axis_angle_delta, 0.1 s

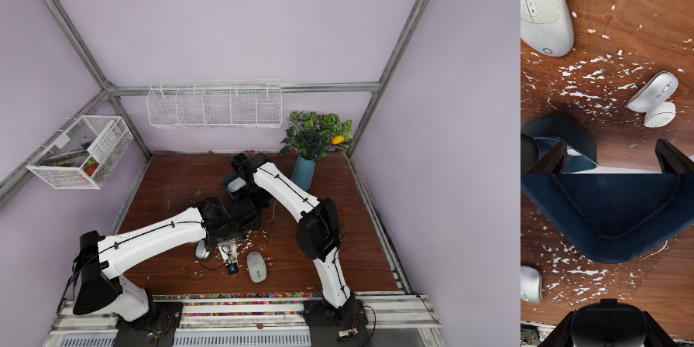R 321 -34 134, -4 7 -100, 6 -100 -8, 56. L 205 57 140, 22 9 -97, -30 95 2, 82. Camera -46 -59 798, 63 0 -78, -1 -100 0

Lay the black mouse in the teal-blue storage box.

right position: 1.6 -1.2 0.4; rotation: -0.24 -0.22 0.95 10.5; gripper: 3.6
left position: 1.9 3.6 -0.9; rotation: 0.05 0.34 0.94 8.9; gripper: 8.3
